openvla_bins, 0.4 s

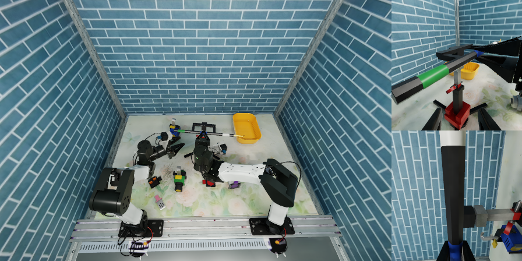R 39 17 803, 10 -75 65, -1 66 76, 14. L -79 56 822, 86 -40 31, 51 67 -54, 43. Camera 877, 1 -64 -77

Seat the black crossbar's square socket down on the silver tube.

127 131 132 129 126 128 0 128 128 128 128 128 128 119
